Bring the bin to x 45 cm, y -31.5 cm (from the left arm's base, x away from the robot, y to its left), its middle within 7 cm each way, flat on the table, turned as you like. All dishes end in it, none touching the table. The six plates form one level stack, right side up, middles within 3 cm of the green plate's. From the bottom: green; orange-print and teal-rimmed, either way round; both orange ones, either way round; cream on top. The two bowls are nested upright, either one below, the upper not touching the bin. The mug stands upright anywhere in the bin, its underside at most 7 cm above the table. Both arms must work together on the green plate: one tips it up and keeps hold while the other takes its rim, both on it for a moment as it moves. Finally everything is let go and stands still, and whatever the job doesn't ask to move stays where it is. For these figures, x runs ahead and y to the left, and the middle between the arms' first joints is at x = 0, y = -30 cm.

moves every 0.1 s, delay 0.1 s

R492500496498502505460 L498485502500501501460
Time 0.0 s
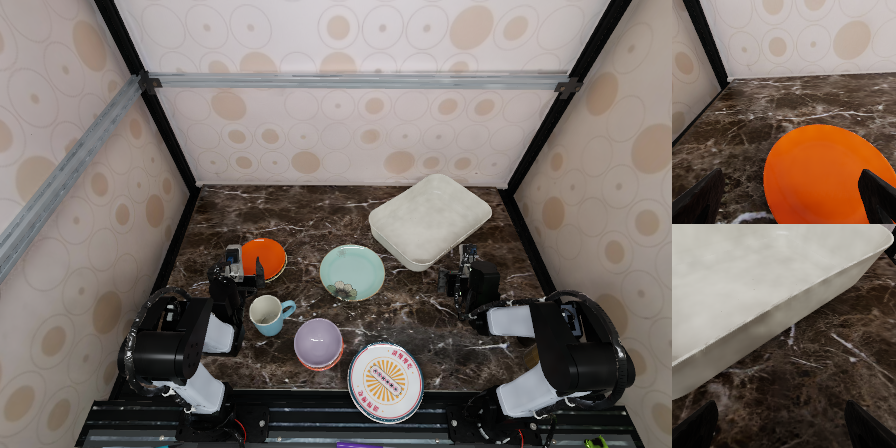C550 R593705378505553584600494498093 L440690378491518598599508508093

R484501492496504510460 L496471504499502501460
R477500489495505513460 L495456506500503502463
R471495488496508518478 L504456507501510507483
R469492487496510521488 L516474504497516512491
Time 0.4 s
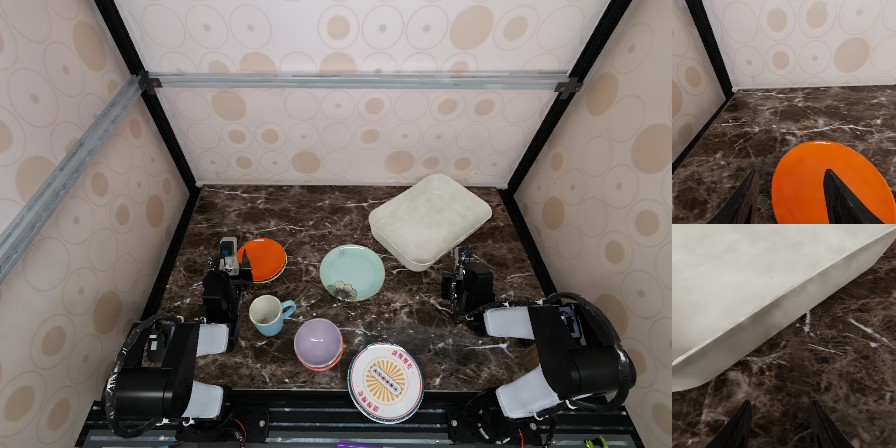C550 R588707375501558581600502497038 L439679379491514599599508508042

R466491487495512524500 L525492501493521516500
R466491487494513525500 L529494501494524517500
R466490489494514526500 L529489501498525518500
R466488490494514526500 L530487501500526518500
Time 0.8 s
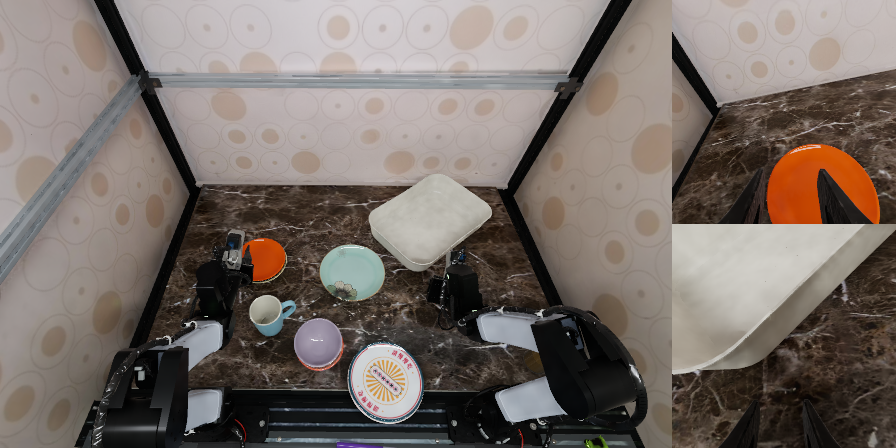C550 R575707370493563577597523489032 L445676379506519598597520490037

R466488490494515526500 L531490501501526519500
R465487489494515527500 L531492500502526519500
R465487489495515527500 L531495500503526518500
R465487490495515527500 L531497500503526518500
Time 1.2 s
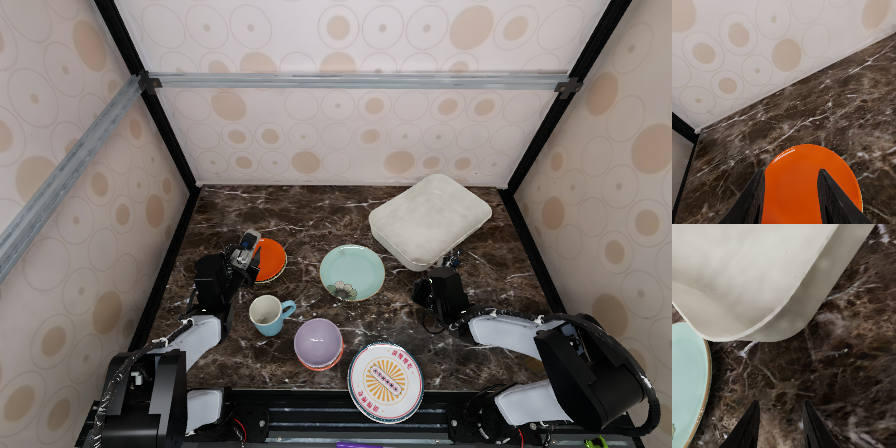C550 R563707365485567573587544477032 L453675379525523594588536468037

R464486491495514527500 L530500500502526518500
R464484492495514527500 L531501500502526518500
R463484492495514527500 L532501499502527518500
R463485492494514527500 L532503498502527517500
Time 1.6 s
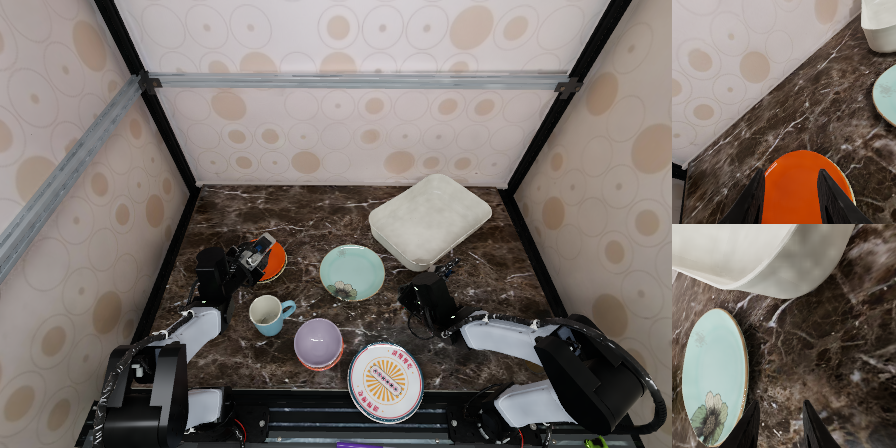C550 R551706360475567570571562466032 L460676379541529587571549450037

R462486492494514526500 L533504497501527517500
R462487493494514526500 L533505496501527517500
R462489492494514526500 L532506495501527517500
R462488492494515527500 L531507494500527517500
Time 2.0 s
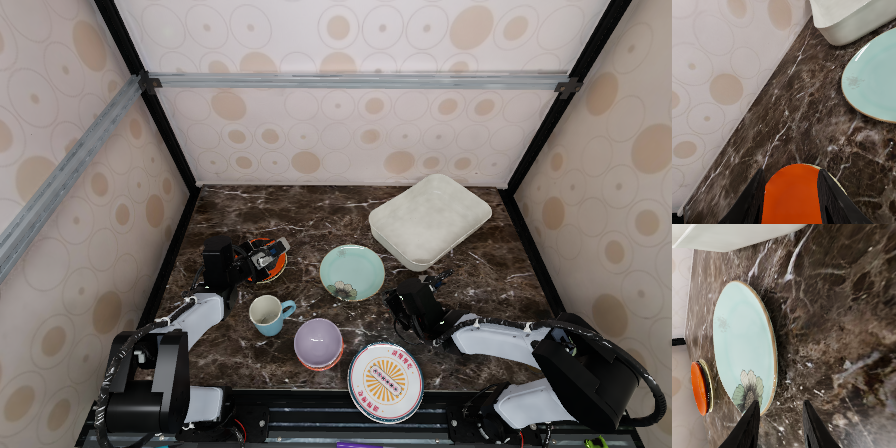C550 R539705355466566567551573454032 L468678380555536575548560436037

R473487499497512520500 L530512493500527517500
R484485506500510514500 L530516493499527517500
R493486510502507508500 L528521492499525516500
R495487509503505505500 L525522492499523513500
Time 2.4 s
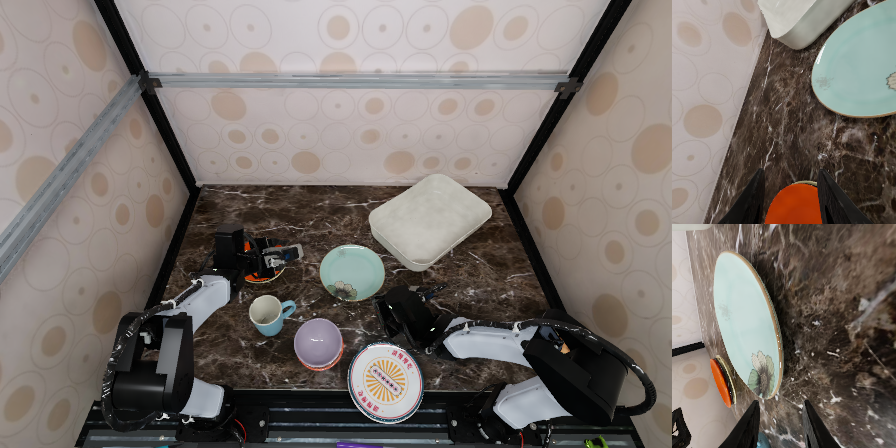C550 R532704352461564566534577445032 L476682380563547562521566428037

R496488508504503503500 L521520491499520511500
R496489508504503503500 L518515493500517508500
R496489508504502502500 L515510494500514506500
R496489508504502502500 L513506495500512504500
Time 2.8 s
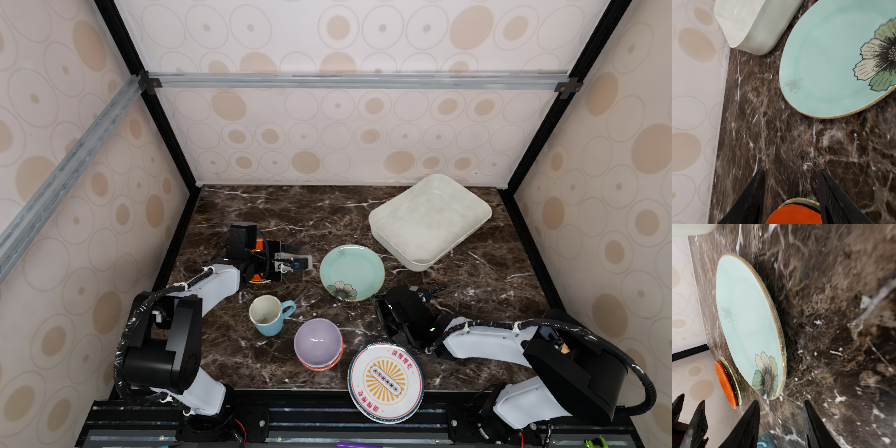C550 R531704352461564566531577444032 L481688379566555551501567426037

R496490507504502502500 L512505496500511503500
R496490507504502502500 L512504496500510503500
R496490507504502501500 L512504496499510502500
R497490507504502501500 L511504496499509502500
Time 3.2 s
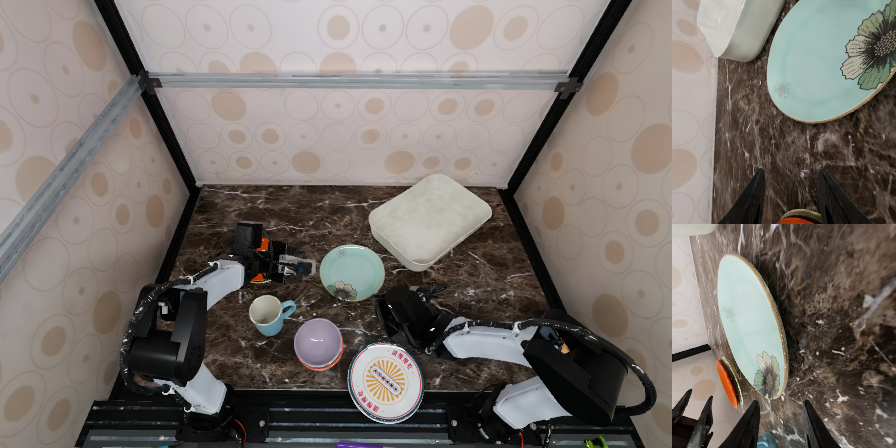C550 R531704352461563567531577444032 L484692378567559545490567427037

R497491507504502501500 L509503497499507501500
R496491507504502501500 L507501497499506500500
R496491507504502501500 L506499497499504499500
R496491506503502501500 L505498498499504499500
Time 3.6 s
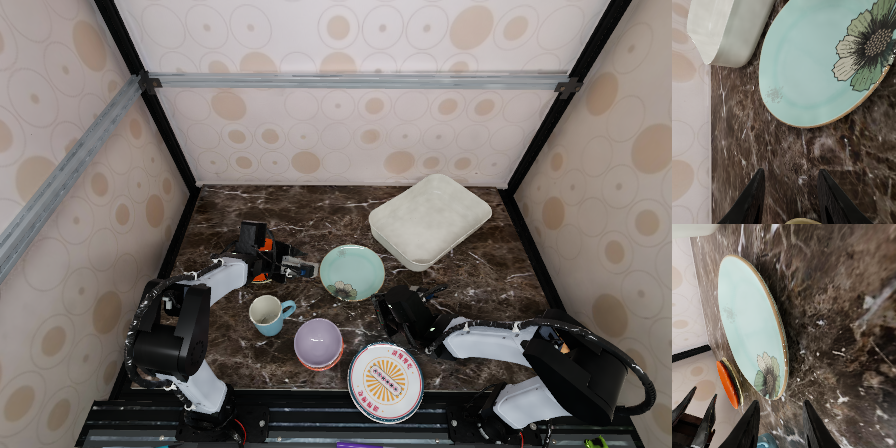C550 R531704353461563567531577445032 L485693378567561543485567427037

R496490506504501501500 L505497498499503499500
R496490506504501501500 L505497498498503499500
R496490506504501501500 L505497498498503498500
R496490506504501501500 L504497498498503498500
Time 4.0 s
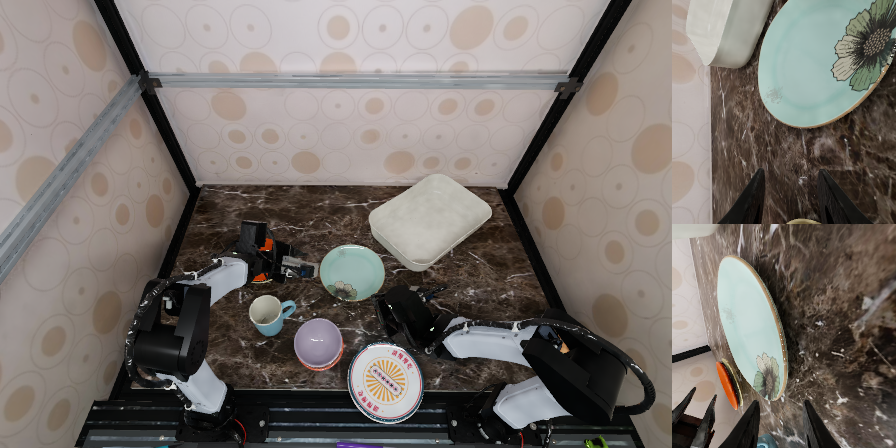C550 R532704353461563567530577444032 L485693378567561542484567428037

R496490506504501501500 L504498497498503498500
R496490506503501501500 L504498497498503498500
R497492505503501501500 L505498498498503498500
R498496503 L505498498498502498500
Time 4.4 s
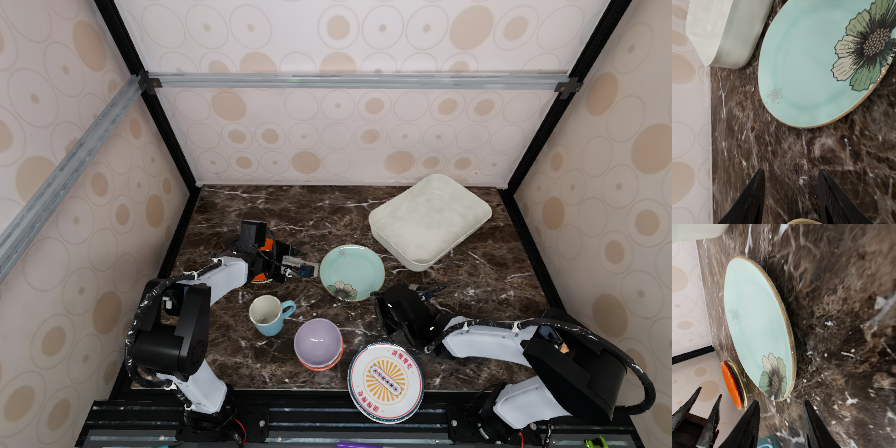C550 R531703354461562568530578445032 L485693378567561542484567428037

L504498498498502498500
L504497498499502498500
L504497498499502498500
L504497498498502498500
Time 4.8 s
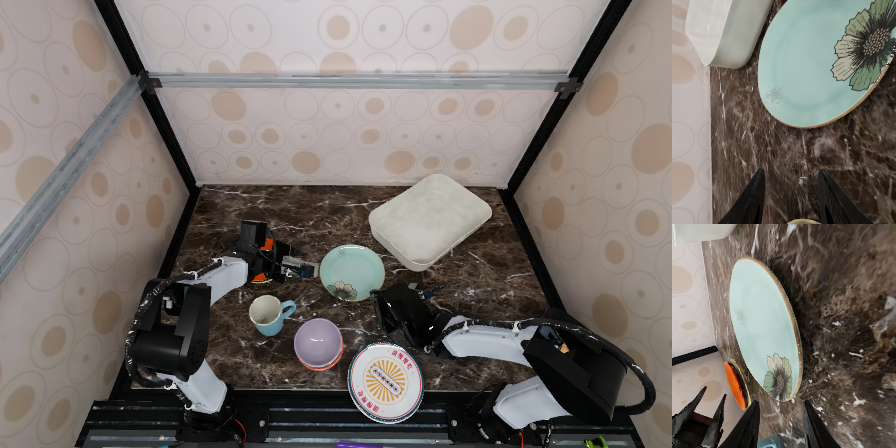C550 R530702354461561569529579447032 L485693378567561542484567428037

L504497498498502498500
L504497498499502498500
L504497498499502498500
L504497498498502498500
L504497498498502498500
L504497498498502498500
L504497498499502498500
L504497498499502498500
L504498498499502498500
L504498498499502498500
R497505507501499502500 L504498498499502498500
R495511514502499504500 L504498498499502498500
R495517515501499503500 L504497498499502498500
R497517513 L504498498499502498500
R496514511500499502500 L504498498
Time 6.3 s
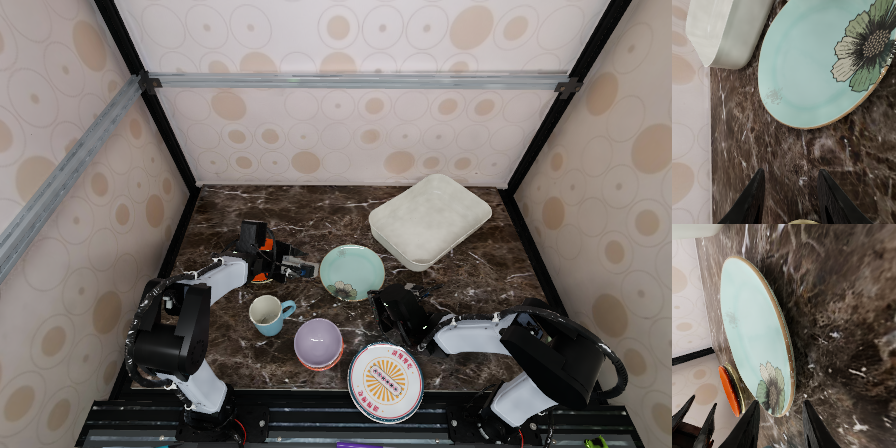C550 R529707357462561570530579447032 L486693378567561542484567428037

R496513509 L503499498
R494511510499499501500 L503499498
R493507513 L502499499
R491502517 L502499499
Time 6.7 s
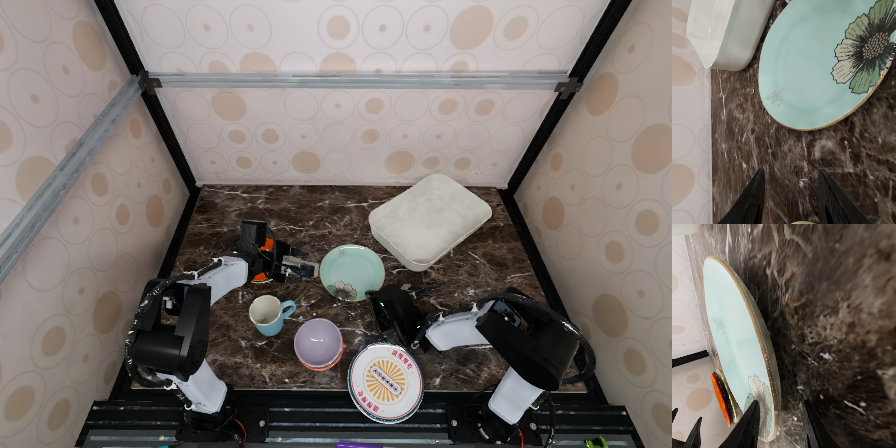C550 R528712360462561570530579447032 L486693378568561541484567428037

R492503518 L502499499
R495503512 L502499498
R499503505 L502499498
R501503500498499500468 L502499499
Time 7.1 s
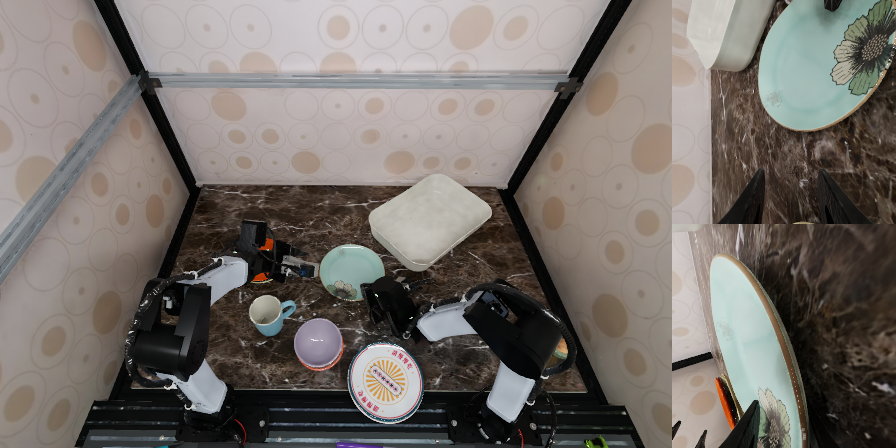C550 R525712365462560570529580448032 L486693378568561541484567428037

R501503499498499500468 L502499499
R501500501499499501488
R502501500498499501493
R502501500498499501493
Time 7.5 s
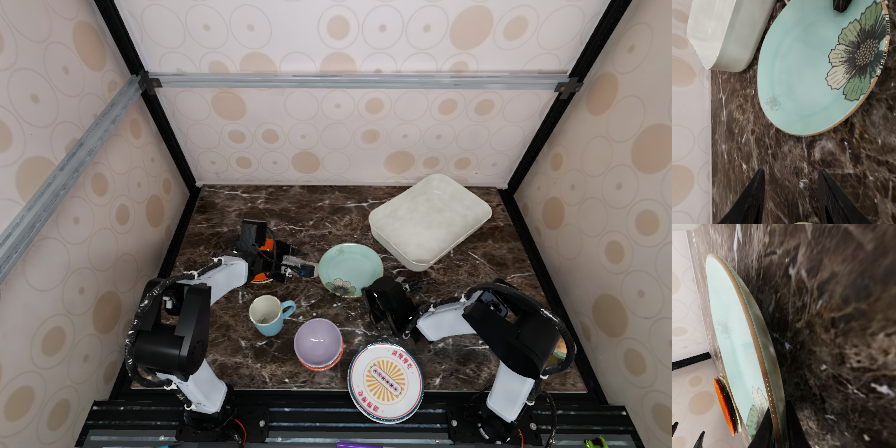C550 R525712365462560570530580447007 L486693378568561541484567428037

R501501500498499501493
R501500501493499497493
R501499503487498494493
R498489510484498492493
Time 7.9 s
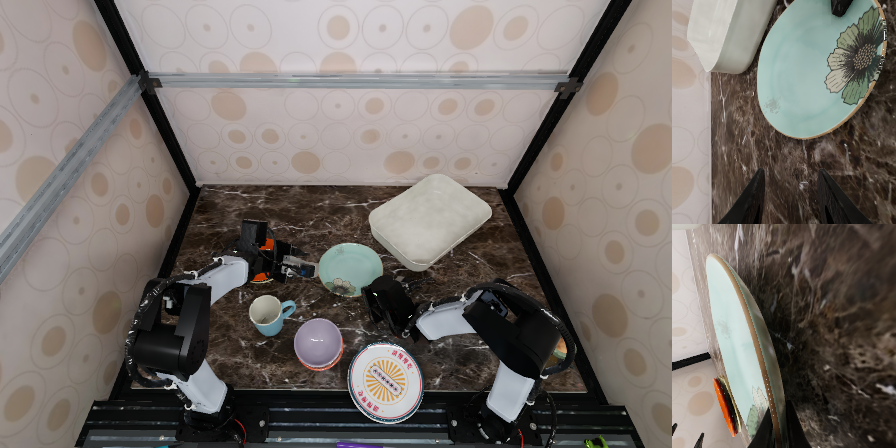C550 R525712366462562569530579446007 L486693377569561540484567427037

R497482514483499492493
R494472520482499492493
R490464526482499493493
R486461532482500493493
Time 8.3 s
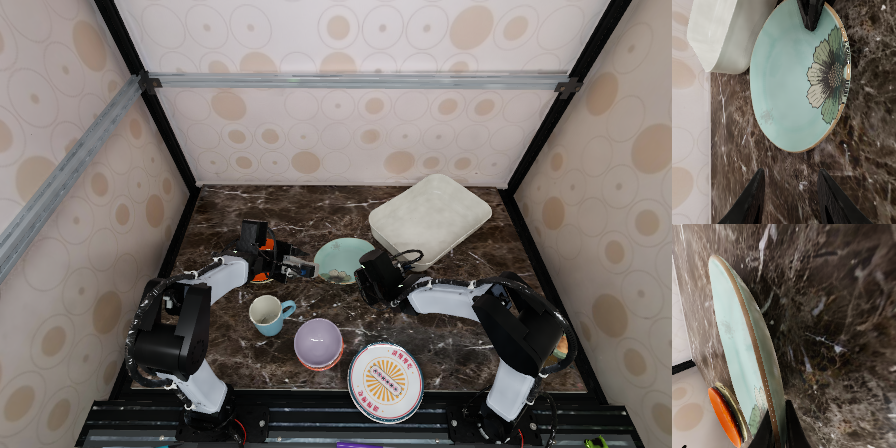C550 R521705373468574559537567436007 L486693377569561540484567427037

R485459533483500493493
R492470520488500496493
R501482505492499498493
R508493494494500499493
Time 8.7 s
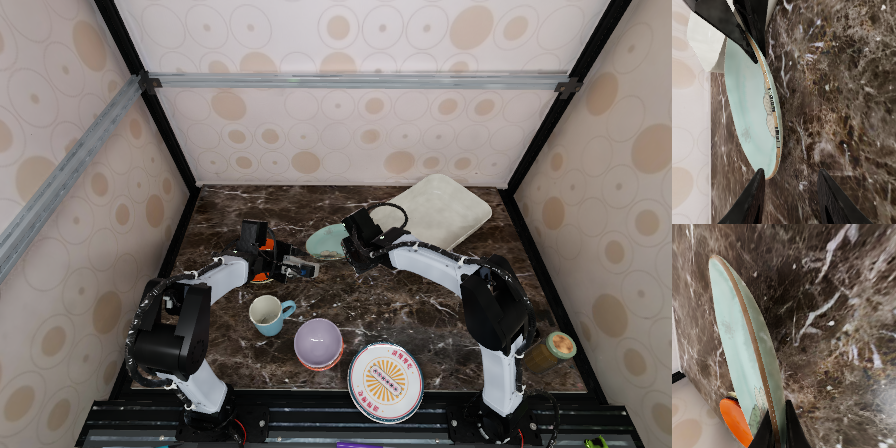C550 R515696384474584548541555427007 L486693377569561540484567427037

R506493496496500501493
R501487503500500504493
R499485506502500505493
R499485506502501505493
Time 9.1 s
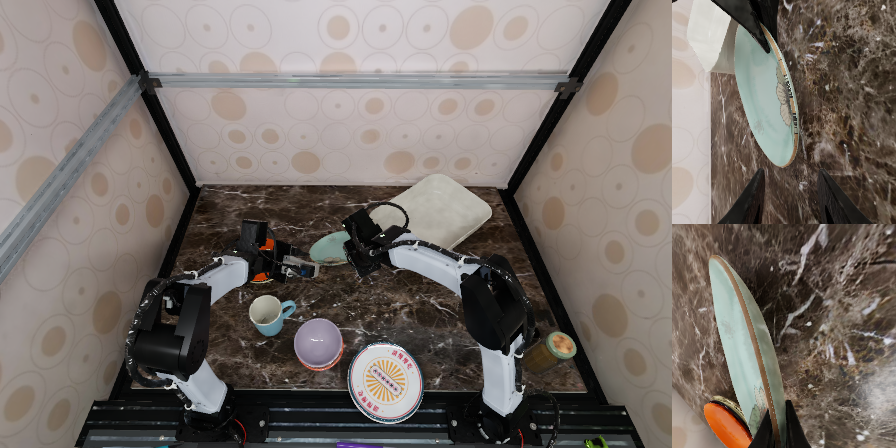C550 R517698381477587543543549424007 L486693377569561540484567427037

R499485506502501505493
R499485506502501505493
R499485506502501505493
R499485506502501505493
R499485505502501504493
R498485505502501504493
R498486504502501503493
R498486504503500503493
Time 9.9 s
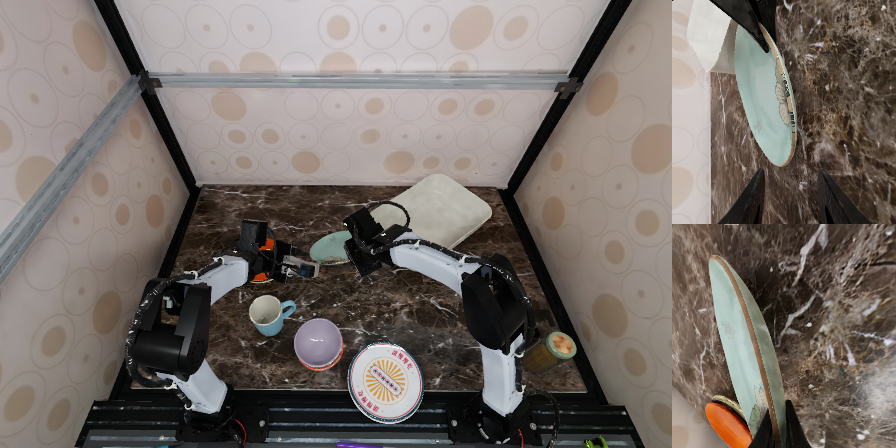C550 R517698382476587542543549424007 L486693377569561540484567427037

R497486504503500503493
R497486504503500503493
R497486504503501503493
R497486504503500503493
R497486504503500503493
R497486504503500503493
R497486504503501503493
R497486504503500503493
R497486504503500503493
R497486504503500503493
R497486504503501503493 L510506506
R497487504503501503493 L521512512
R497487504503501503493 L526517515499500500500
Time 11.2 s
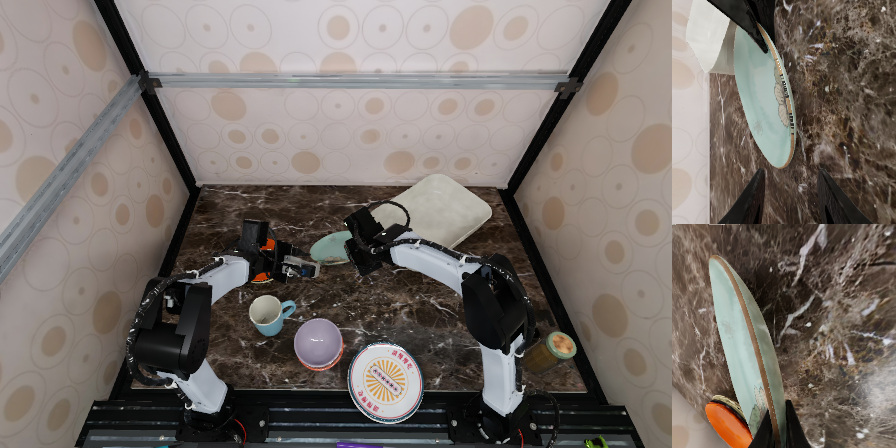C550 R518697382476588542543548424007 L488694378569561539483566427037

R497487504503500503493 L523517517
R497487504503500503493 L517516517501497500500
R497487504503501503493 L515516516501496501500
R497487504503501503493 L509510513502497501500
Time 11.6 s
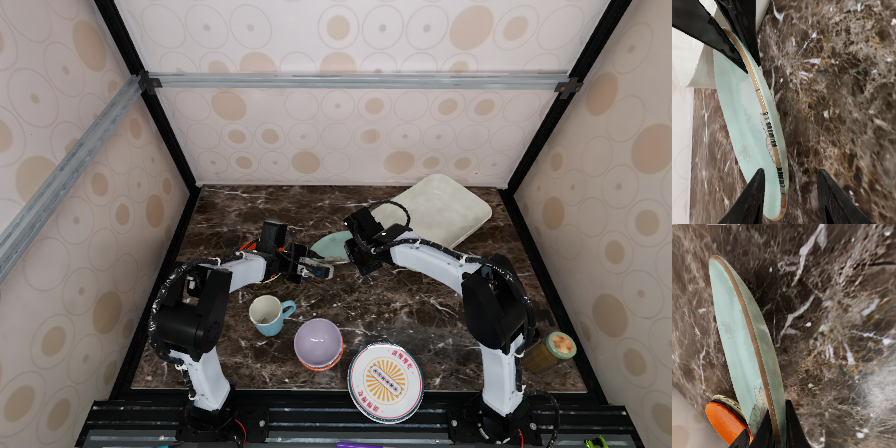C550 R518697382476588542543548424007 L497701379571562534482562424037

R497487504503501503493 L503503511503497501500
R497487504503501503493 L498497510504496501464
R497487504503501503493 L497496509504497501464
R497487504503501503493 L496501504502497502485
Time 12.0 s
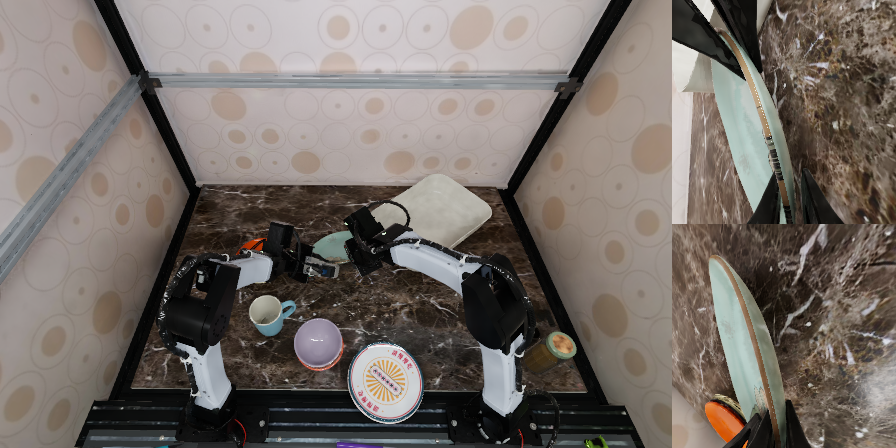C550 R518697382475588542542548423007 L500702382571560535483564425013

R497489503504499501493 L494505500500498503492
R497489503504499501493 L495506499500498503492
R498489504504499501493 L494506500500498503492
R498489504504499501493 L494506500500498503492
R498489503504499501493 L494506500500498503492
R498484501503499500493 L495498500
R500479500 L496491499500499502492
R500473501503499500493 L497482501501499501492
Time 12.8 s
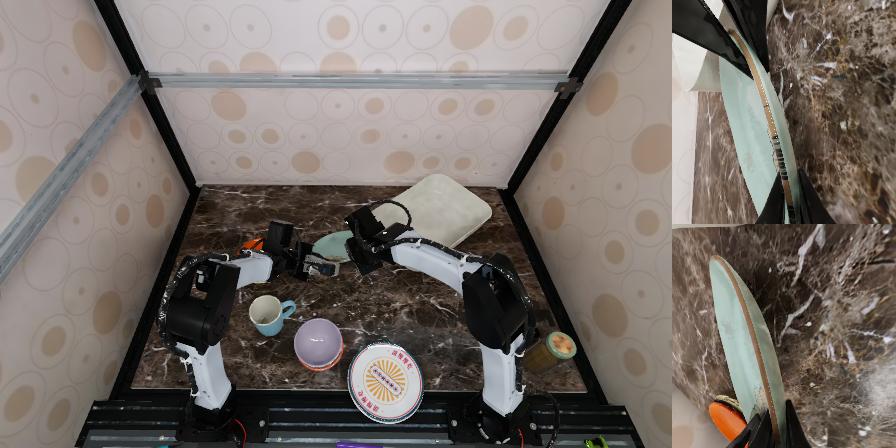C550 R518697382475588541541548422007 L500701382572560536484564425010

R499469501503499500493 L496475502503499501492
R498465502505499501493 L497469503505499501492
R497464504506499502493 L498465505507500501492
R497471504505499502493 L498473504506500501492
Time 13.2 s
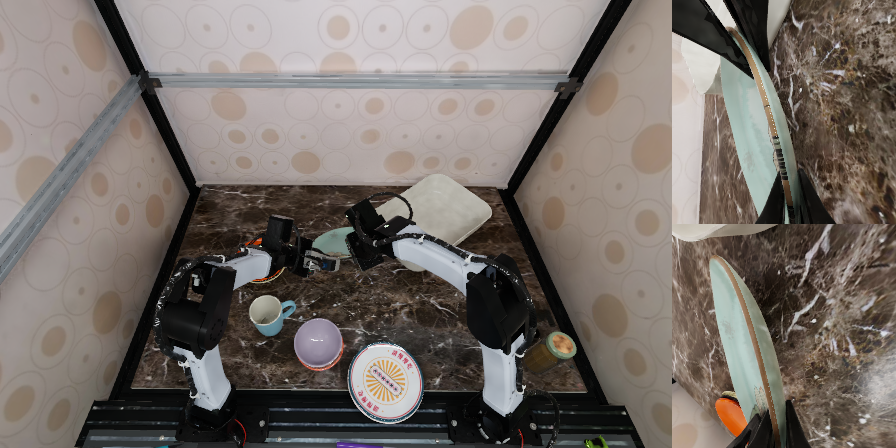C550 R518692383476588541541548422007 L501696383572559536485565425010

R497478502504499502493 L498480503506500501492
R497485501504499502493 L498488501505500501492
R497488500503499502493 L498490500504500501492
R497488500503499502493 L497490501504500501492
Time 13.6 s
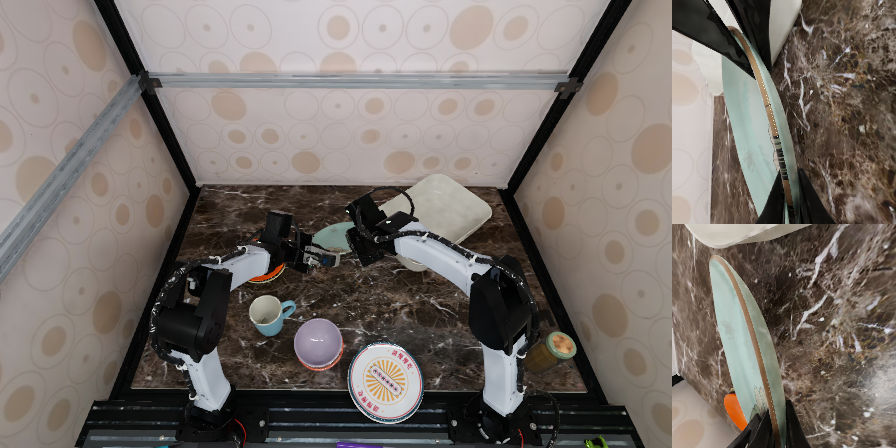C550 R518688383476587543540549423007 L501692384572558537485566426010

R497488500503499502493 L497490501504500501492
R497488500503499502493 L497490501504500501492
R497488500503499502493 L498490500504500501492
R497488500503499502493 L498490500504500501492
R497489500503499502493 L498491500504500501492
R497492500502499501493 L498494500504500502492
R497495500 L498497500503501502492
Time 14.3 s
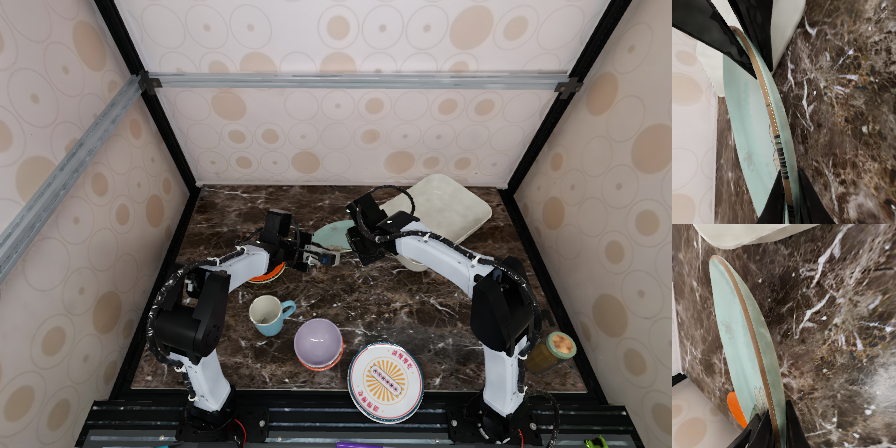C550 R518686383475586544540550423007 L501690384572557538486567427009

R497496500 L498498500503501502492
R497496500 L497498501503500502492
R497496500 L498498500503501502492
R497496500 L498498500503501502492
R497496500 L498498500503501502492
R497496500 L498498500503501502492
R497496501 L498498500503501502492
R498497501 L498498500503501502492
R498497501 L498499500503501502492
R498498501 L499500500502501502492
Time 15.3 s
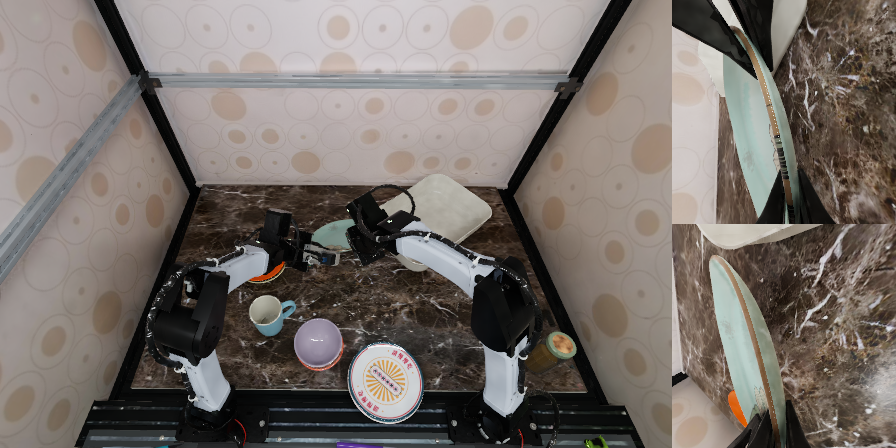C550 R518686383475586544540551424007 L501690384572557539486567427009

R498498501
R498499501
R498499501
R500503498499499500538 L500495503504501500492
R502508495497499498538 L502490505507502499492
R504513493496499497526 L503486506507502498492
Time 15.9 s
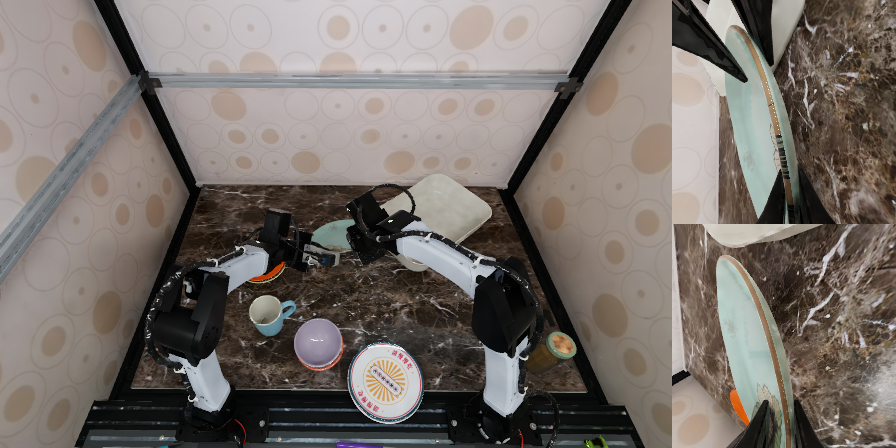C550 R518683384474585546540553425031 L500690384571559539484567428009

R508530490491500493500 L507479508508502495492
R512521485491500493500 L507479508507501494492
R517508479491500493500 L507479507506501494492
R522497473491500493500 L507479508506501494492
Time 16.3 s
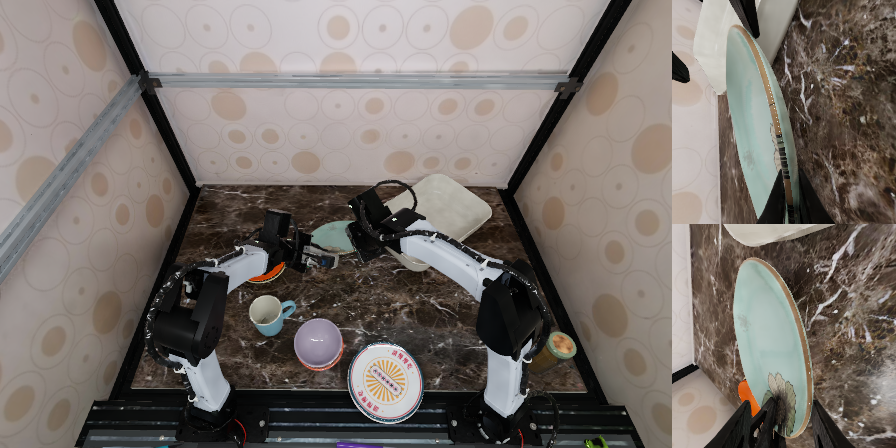C550 R517681383472584547540554426044 L499691384570559539482568429009

R521503474490500493500 L507478508506500493492
R534525478485499489500 L506474511509495494492
R545549482480498485500 L504471513512491496492
R541561484479498484500 L505470512512491495492
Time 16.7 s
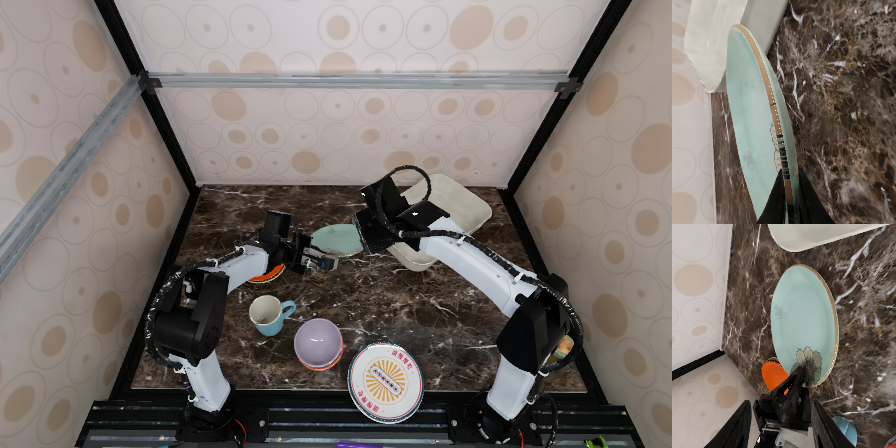C550 R520663380466578553537563432044 L498693383567563538480566428009

R534562484480500485500 L507464515513493493492
R536559481479498486500 L507457519516491492492
R530558480480498487500 L507455520516492491492
R541560482479498486500 L506454519518489492492
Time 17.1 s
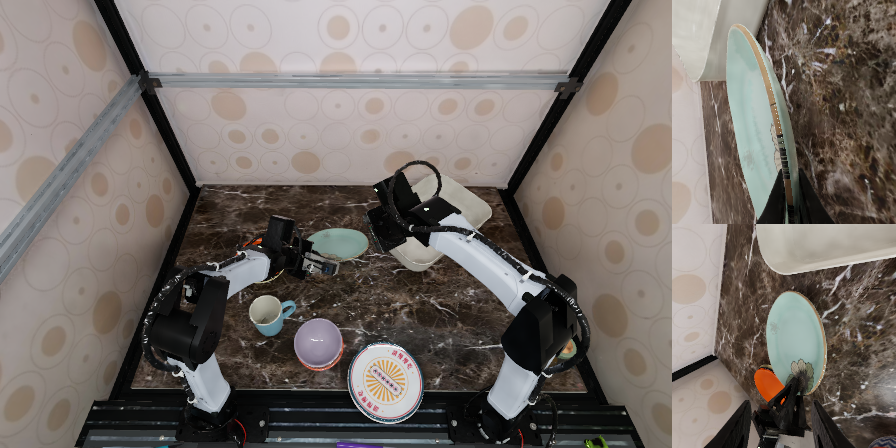C550 R527664381468580551540560431044 L497696381561567542479565427009

R537559483479499486500 L507455520517491491492
R544562484478498486500 L506455520518488492492
R534561481478498487500 L507456521517490491492
R541562481478498487500 L505454521518488492492
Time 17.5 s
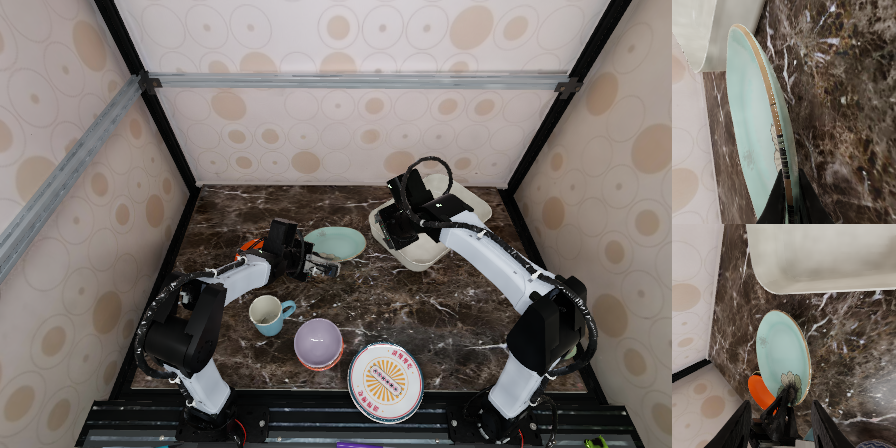C550 R535665383471582549543557430044 L496695380555568548480567428009

R535560480478498488500 L506454522518489491492
R543561480477498488500 L504452522519486492492
R550561482476497487500 L504451521520484492492
R541560479477498488500 L505452522519487491492
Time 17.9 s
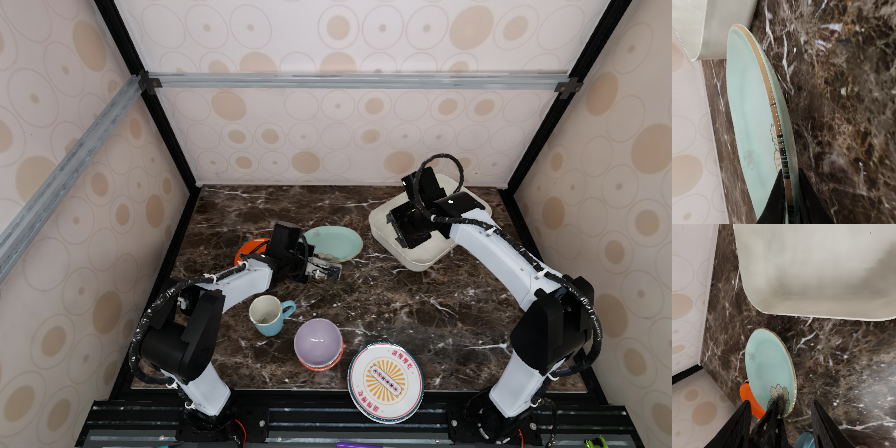C550 R542667384472584547546555430044 L495695380549569553481568429009

R543560478476497488500 L504451522520485491492
R532558475476497490500 L504452524519487489492
R539559476475496490500 L503452522520485490492
R547561478475497489500 L503451521521484490492
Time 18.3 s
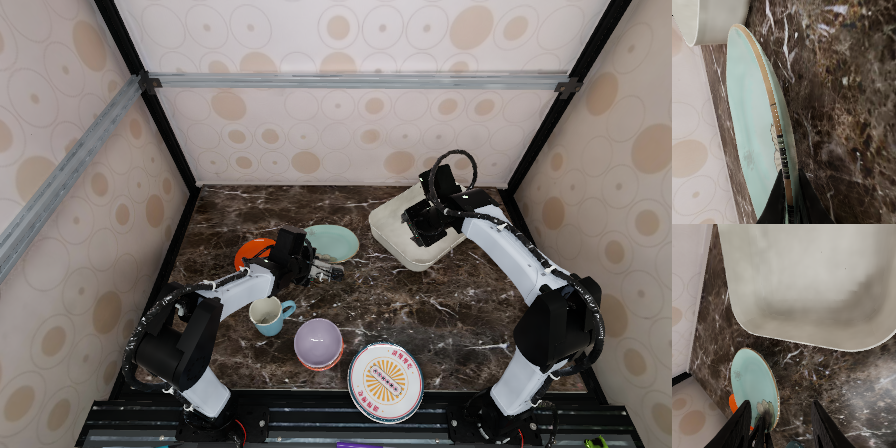C550 R552669386476586545549551429044 L493695379540570559482569430009

R539559477475498490500 L505450522520486489492
R540561476474497490500 L504449522521484489492
R529560474474497492500 L504449524521486488492
R534561476474497492500 L504449522521484489492
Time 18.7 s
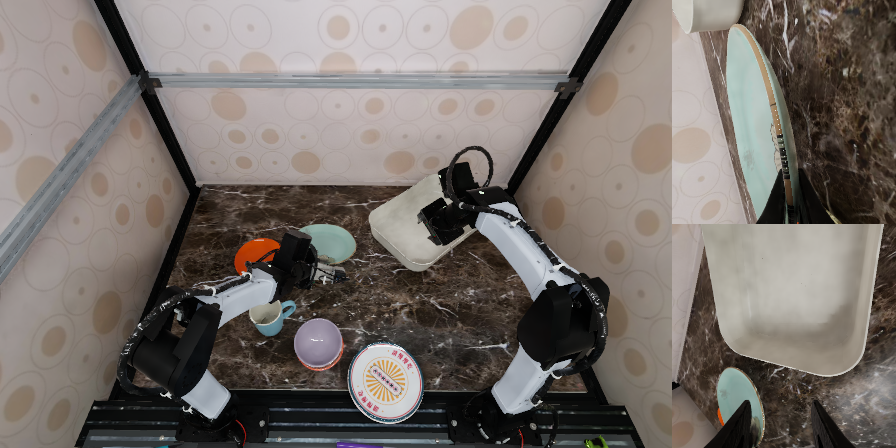C550 R564670387480588543553546429044 L492694378531570565483571432009

R537562478473498492500 L504450521521484488492
R538563478473498492500 L504450521521484488492
R532563478472498493500 L503450520521484487492
R526561476473498495500 L502451521521485487492
